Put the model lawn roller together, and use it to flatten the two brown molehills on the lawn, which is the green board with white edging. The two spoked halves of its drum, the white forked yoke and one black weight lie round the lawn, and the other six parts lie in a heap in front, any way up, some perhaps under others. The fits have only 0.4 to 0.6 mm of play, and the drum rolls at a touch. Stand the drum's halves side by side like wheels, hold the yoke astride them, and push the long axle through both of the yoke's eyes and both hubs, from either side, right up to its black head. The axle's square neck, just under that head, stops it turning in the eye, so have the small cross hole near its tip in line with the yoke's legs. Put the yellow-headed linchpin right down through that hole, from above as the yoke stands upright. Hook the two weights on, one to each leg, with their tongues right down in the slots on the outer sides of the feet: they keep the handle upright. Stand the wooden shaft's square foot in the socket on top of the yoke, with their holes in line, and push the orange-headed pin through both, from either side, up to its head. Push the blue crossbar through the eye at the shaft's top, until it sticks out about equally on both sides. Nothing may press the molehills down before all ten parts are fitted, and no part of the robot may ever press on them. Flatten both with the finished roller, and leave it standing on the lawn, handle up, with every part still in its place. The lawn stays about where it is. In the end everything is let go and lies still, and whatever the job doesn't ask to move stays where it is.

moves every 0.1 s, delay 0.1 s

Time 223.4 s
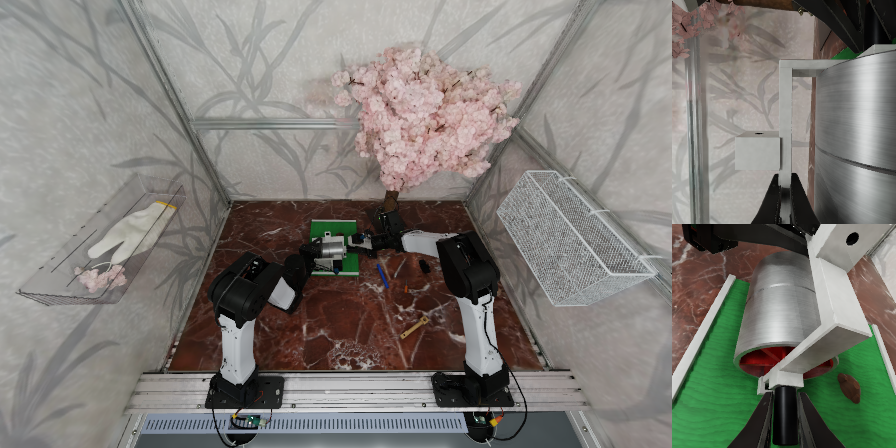C551 R507687368413549509492468594031 L483672370535507593502600491008

R504501505
R513495506501503498500
R522490505501503498500
R533481505501504498500
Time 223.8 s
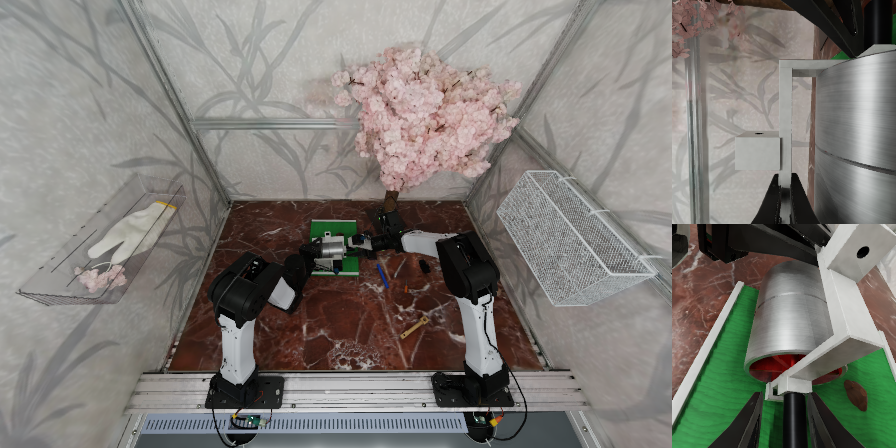C551 R508685366413548506489468594032 L483672370536507593502600491008

R540473505501504498500
R545470506498518500500
R545472506495530501500
R541477505492545504508
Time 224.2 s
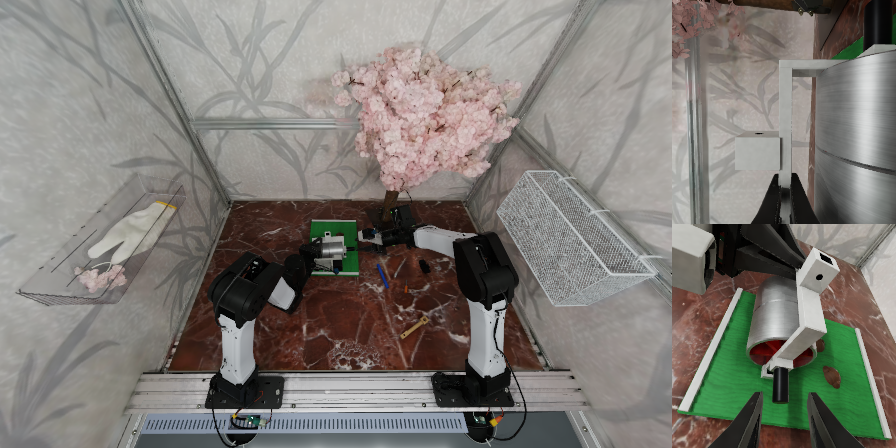C551 R518676365413547513498470595032 L483672370536507593502600491008

R537475517493557505508
R540476525493566507510
R542475529494572509506
R550478529495575510508
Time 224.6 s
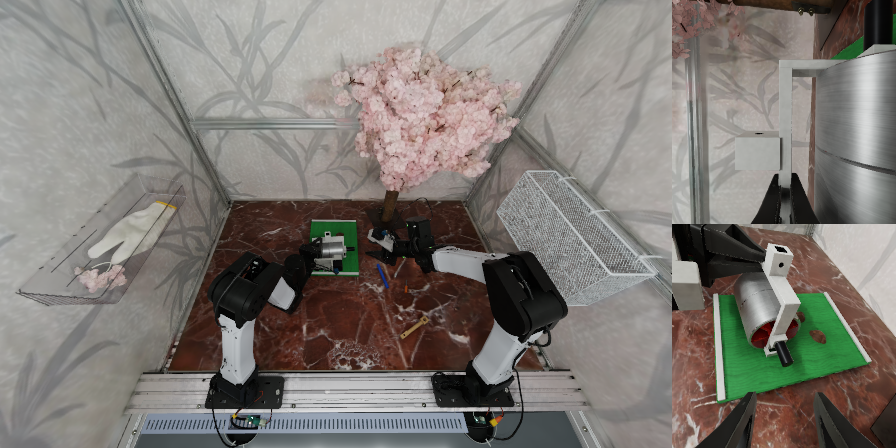C551 R526671361427549547543480588044 L483672370536507593502600491008

R558482527495578511505
R566486523495579511507
R572490517495580511505
R577496510495581510508
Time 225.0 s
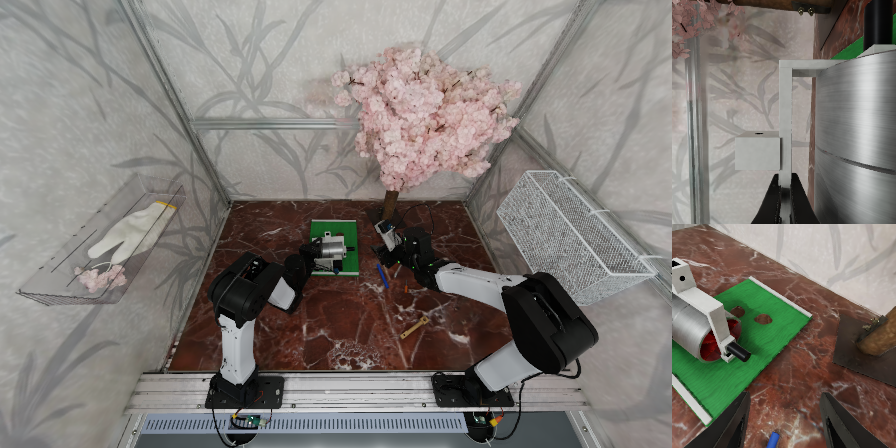C551 R537667364469551580591493540054 L483672370536507593502600491008

R580502503494581509505
R581504499494581508508
R580504495496580507505
R579514489494578505507
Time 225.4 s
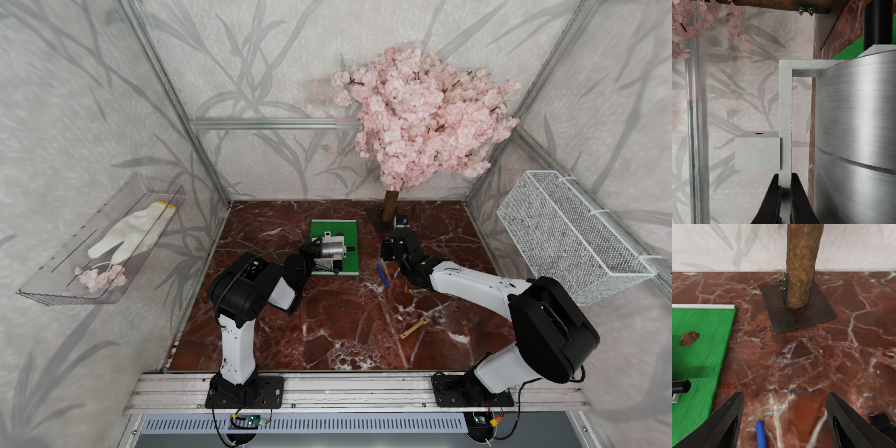C551 R552667365517560578597505474062 L483672369536507593502600492008

R578523481493575502505
R576527476492573500507
R575528472492572498505
R575531469493565496506
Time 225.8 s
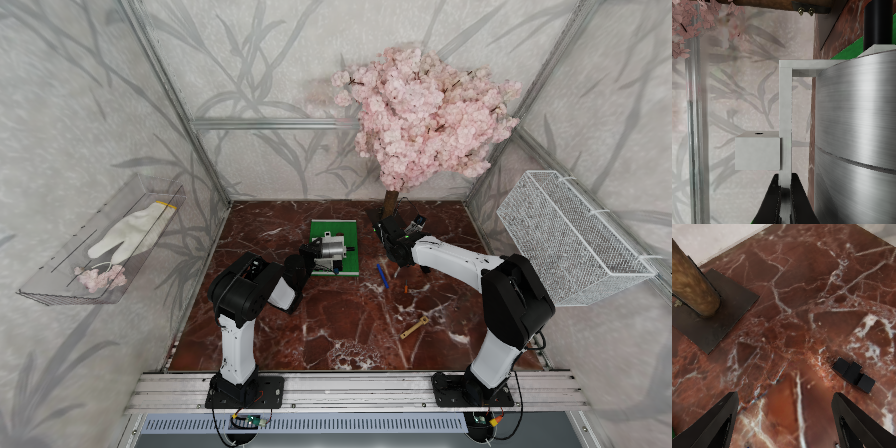C551 R563674363548572550567506426070 L483672369536507593502600492008

R572532467494557493500
R556529470496538491500
R539524481498522491500
R525513490501511491500
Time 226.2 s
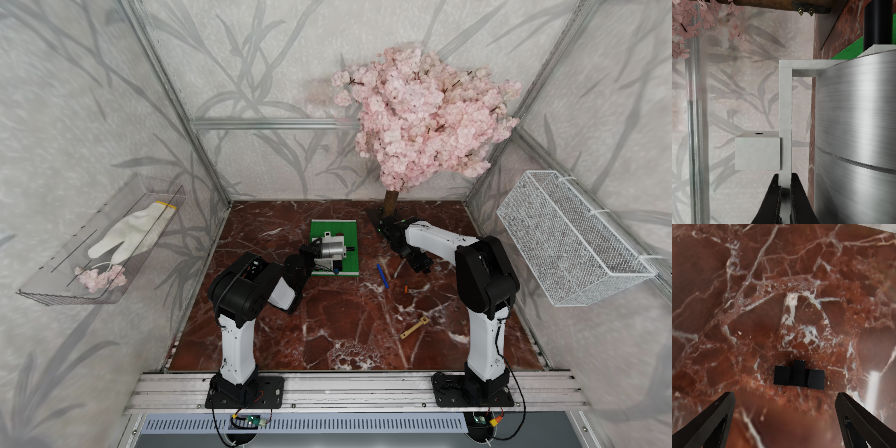C551 R577684356563575520529501404073 L483672369536507593502600492008

R519507494501506491500
R518505497500504491500
R518504498500503490500
R518504498500503490500
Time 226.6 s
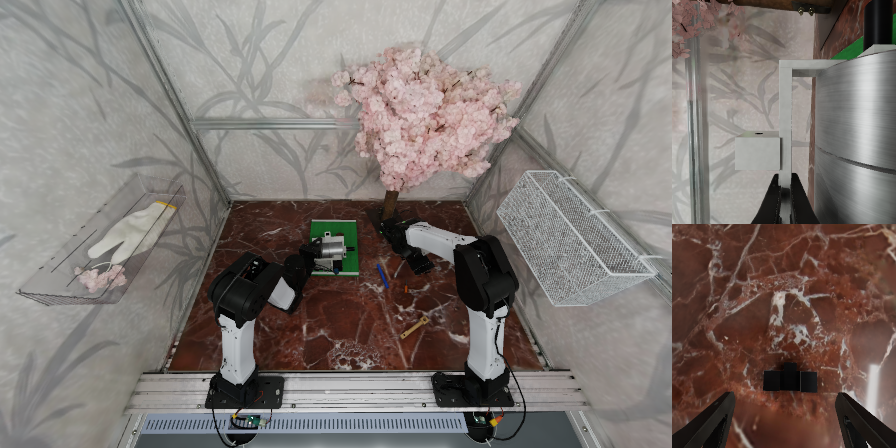C551 R577685355563576518526502403073 L483672369535507593502600492008

R518504498500503490500
R517502498500502490500
R515498500500501491500
R512494502501500493500
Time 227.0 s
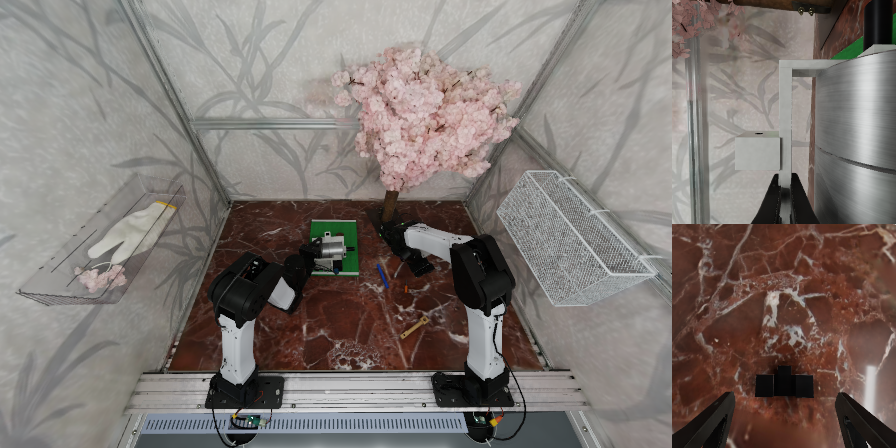C551 R580687354567573516524500403073 L483672369535507593502600492008

R508494502501500495500
R504496501500499497500
R501497500
hold
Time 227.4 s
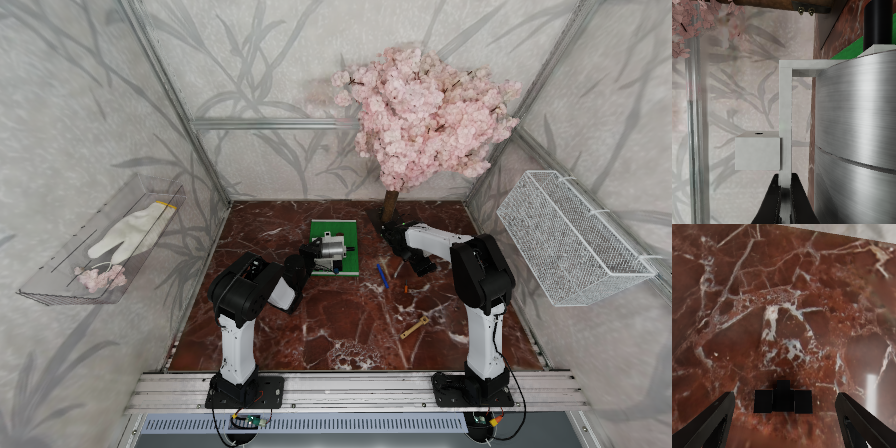C551 R582686354570570517524500403073 L483672369535507593502600492008

hold
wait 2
R497512501500501501500
R496525501
R496530501
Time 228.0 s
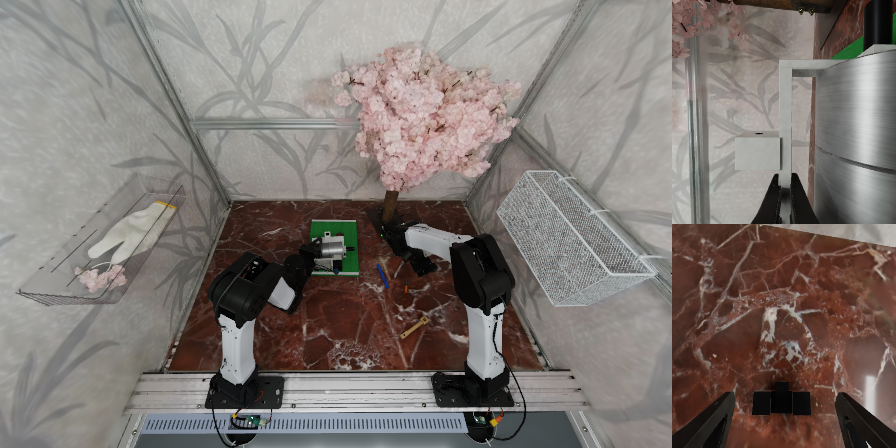C551 R582688354570570516524498403073 L483672369535507593502600492008

R497530501
R497521502503502502500
R496515504504502503500
R496510504504502503500
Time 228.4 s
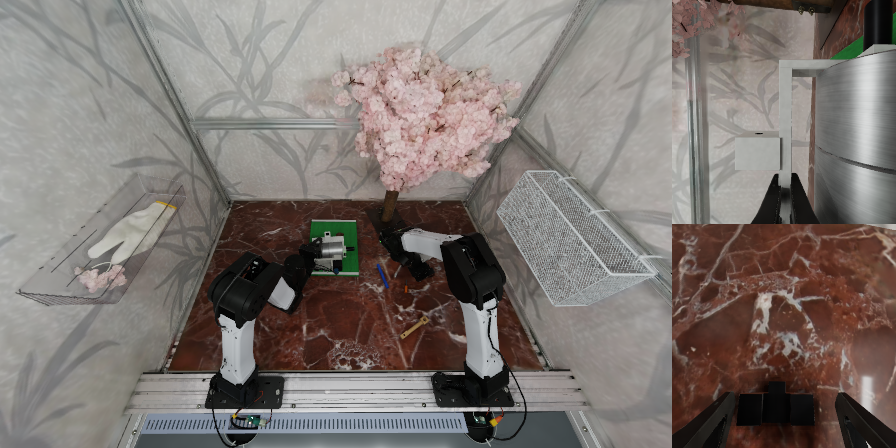C551 R582695354571569515523497403073 L482672369535507593502600492008

R497508502503501502500
R497506501502501502500
R498506500
R498505501
